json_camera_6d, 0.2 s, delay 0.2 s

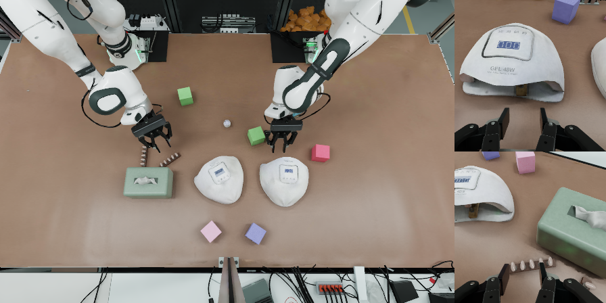R -269 -18 1013, 29 74 60, -87 47 -16, 46. L 227 -7 1056, 0 86 51, -100 1 -1, 46. Camera 1065, 0 -32 -95
{"right": {"position": [-0.269, -0.018, 1.013], "rotation": [0.408, 0.474, -0.781, -0.865, 0.474, -0.164], "gripper": 0.046}, "left": {"position": [0.227, -0.007, 1.056], "rotation": [0.015, 0.505, -0.863, -1.000, 0.010, -0.011], "gripper": 0.046}}

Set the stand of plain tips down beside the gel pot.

{"right": {"position": [-0.269, -0.018, 1.013], "rotation": [0.408, 0.474, -0.781, -0.865, 0.474, -0.164], "gripper": 0.046}, "left": {"position": [0.252, -0.084, 1.036], "rotation": [-0.073, 0.596, -0.799, -0.996, -0.082, 0.031], "gripper": 0.046}}
